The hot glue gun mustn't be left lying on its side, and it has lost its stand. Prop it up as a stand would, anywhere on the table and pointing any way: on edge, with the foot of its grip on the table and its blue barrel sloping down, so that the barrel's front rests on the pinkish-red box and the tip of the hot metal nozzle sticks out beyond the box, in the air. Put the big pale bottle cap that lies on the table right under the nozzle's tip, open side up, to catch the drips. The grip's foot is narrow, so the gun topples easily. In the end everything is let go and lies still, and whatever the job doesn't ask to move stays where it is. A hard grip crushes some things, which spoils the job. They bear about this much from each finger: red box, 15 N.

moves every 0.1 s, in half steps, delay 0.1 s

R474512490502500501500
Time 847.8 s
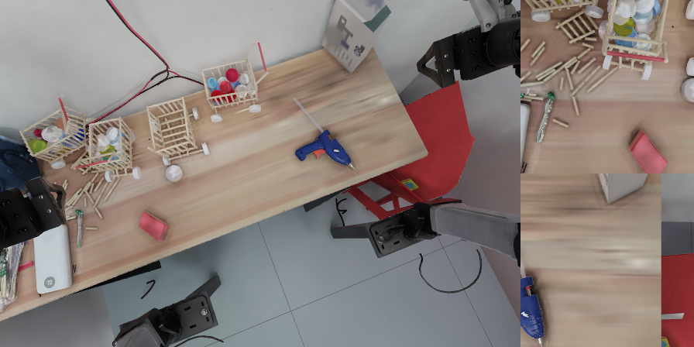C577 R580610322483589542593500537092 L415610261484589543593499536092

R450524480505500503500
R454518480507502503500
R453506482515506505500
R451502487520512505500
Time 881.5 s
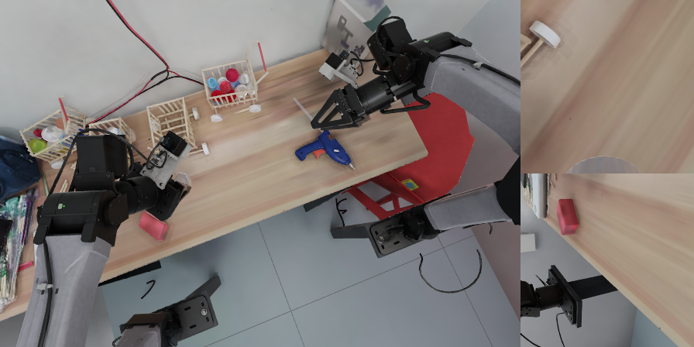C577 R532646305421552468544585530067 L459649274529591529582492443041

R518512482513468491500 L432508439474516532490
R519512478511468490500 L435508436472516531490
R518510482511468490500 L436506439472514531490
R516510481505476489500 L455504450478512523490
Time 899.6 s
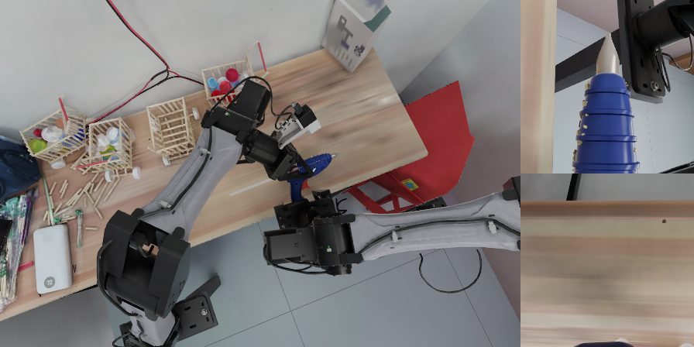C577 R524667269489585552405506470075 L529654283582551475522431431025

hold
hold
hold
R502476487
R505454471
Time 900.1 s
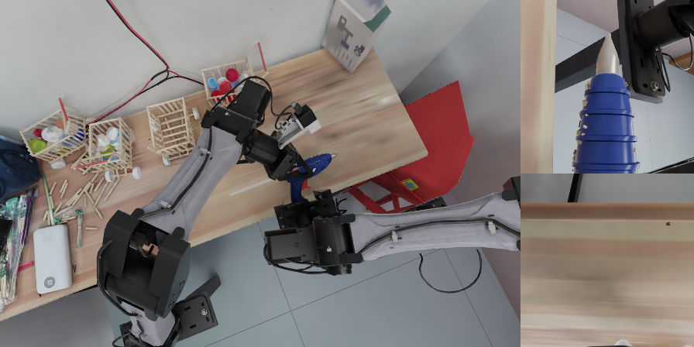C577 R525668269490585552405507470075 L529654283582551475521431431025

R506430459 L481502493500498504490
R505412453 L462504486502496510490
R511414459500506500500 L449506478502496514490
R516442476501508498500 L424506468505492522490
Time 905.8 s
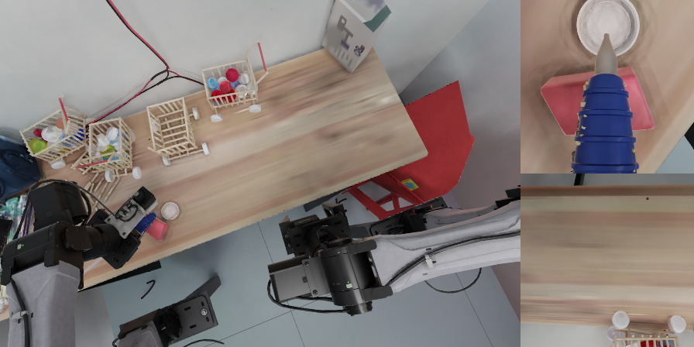C577 R526653260490584553405507471075 L435664250510599513578500438025

L501538503
L498534508
L497528510
L497518510
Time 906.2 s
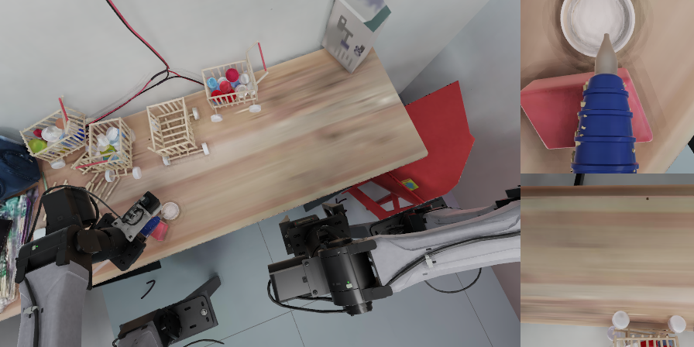C577 R526653260490584553405507471075 L435670249510599513578500438025

L498510508
L499506506
L500506504
L501506503
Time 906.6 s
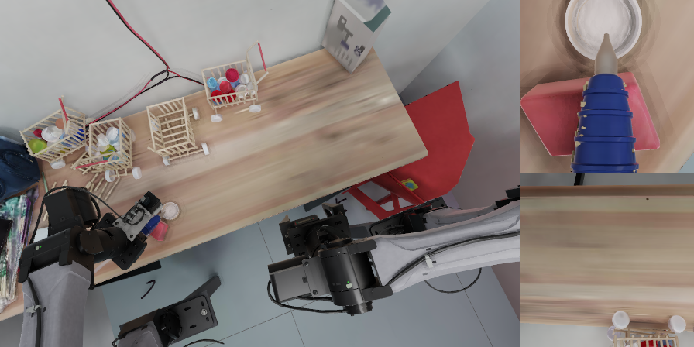C577 R526653260490584553405507471075 L435670249510599514578501438025

L501506503
L501512503
L502516501
L502520501
L502520501
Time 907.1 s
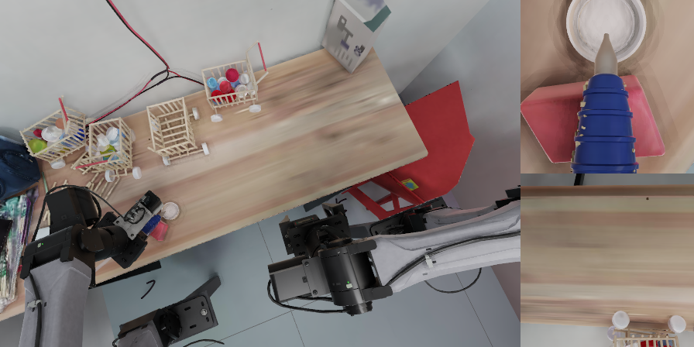C577 R526653260490584553405507471075 L435672250510599513578501438025

L502520501
L501514503
L501508503
L502508501
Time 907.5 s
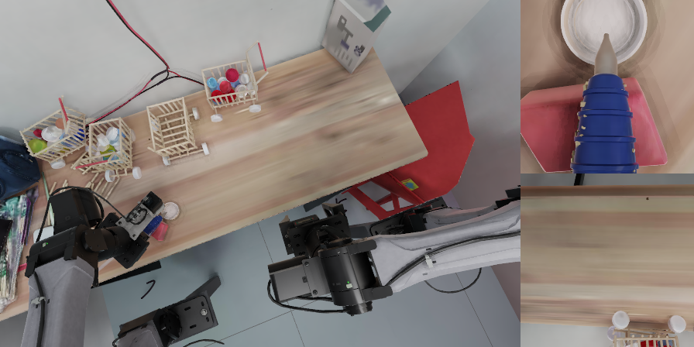C577 R526653260490584553405507471075 L435674249510599513578500438025

L502508501
L502508501
L500508500
L500508500
L500508500
L500508500
L500508500
L500508500
L500508500
L500508500
L502508501498500499540
L502508501498500499540
L501504498498500499531
L501496498500500500507
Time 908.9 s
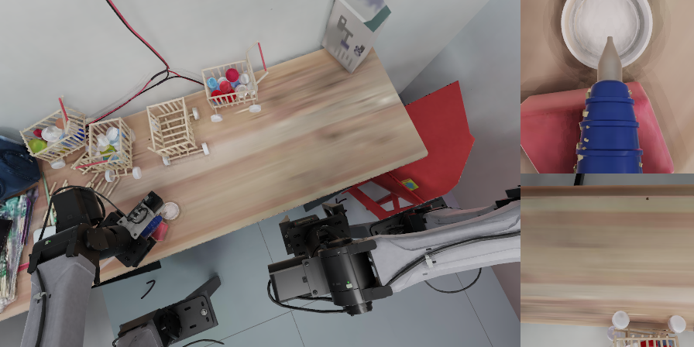C577 R526653260490584553405507471075 L434676250510599513578500438066

L501494498
L501494498
L501494498
L501494498
L501480498
L501466498
L501438498
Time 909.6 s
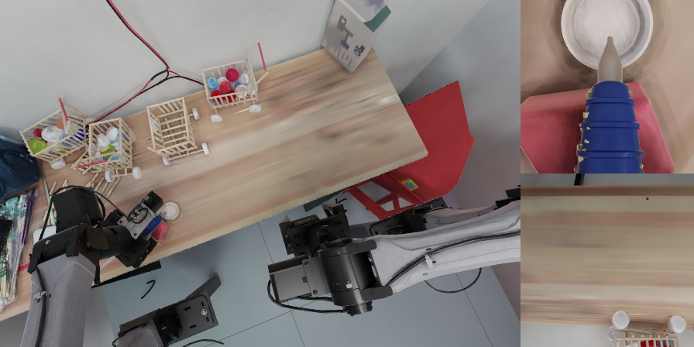C577 R526653260490584553405507471075 L435675250511599512578499438069

L500416500
L502390496
L505376489
L509410482493500497500
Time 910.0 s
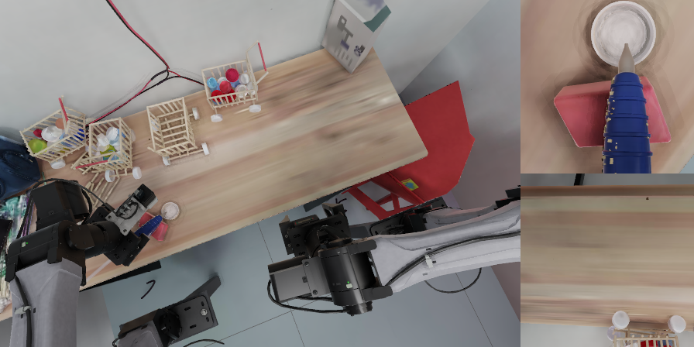C577 R526653260490584553405507471075 L433660253509598517578504438069

L510452474491500496500
L513490468489500495500
L509496477493500497500
L505494485
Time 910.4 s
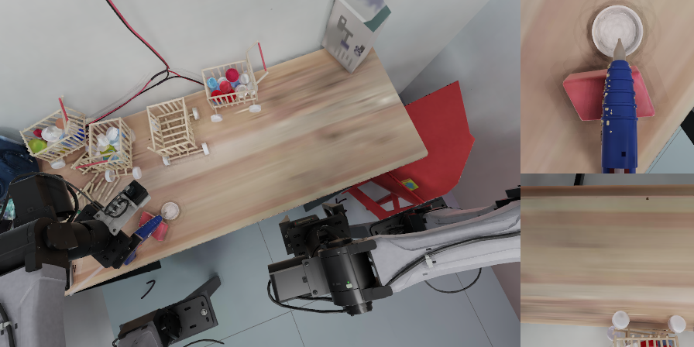C577 R526653260490584553405507471075 L434654251510598514578501438069

L503494488
L504494491
L502496496
hold
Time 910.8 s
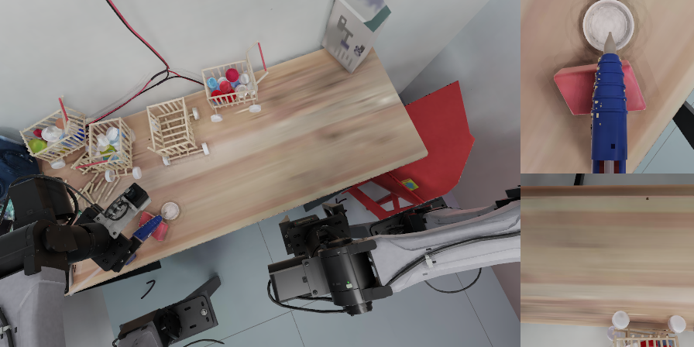C577 R526653260490584553405507471075 L435654250510599513578500438069

hold
hold
hold
hold
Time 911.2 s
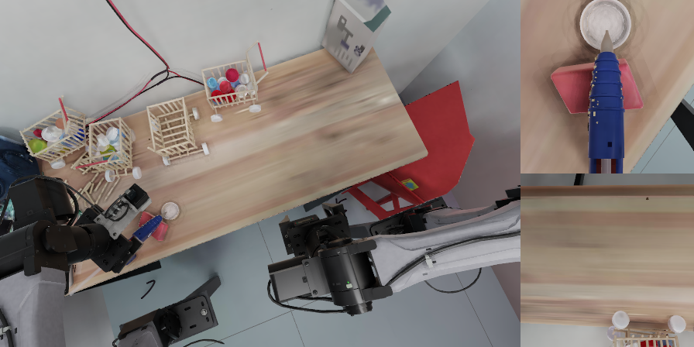C577 R526653260490584553405507471075 L435654250510599513578500438069

hold
hold
hold
hold
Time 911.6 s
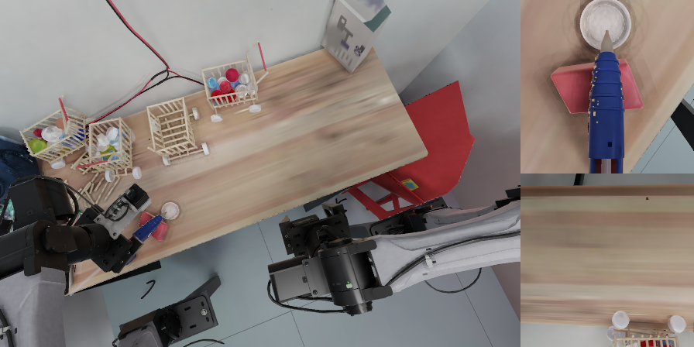C577 R526653260490584553405507471075 L435654250510599513578500438069

hold
hold
hold
hold
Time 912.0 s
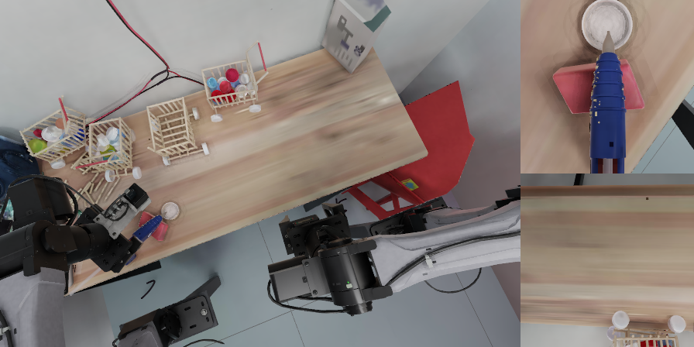C577 R526653260490584553405507471075 L435654250510599513578500438069

done
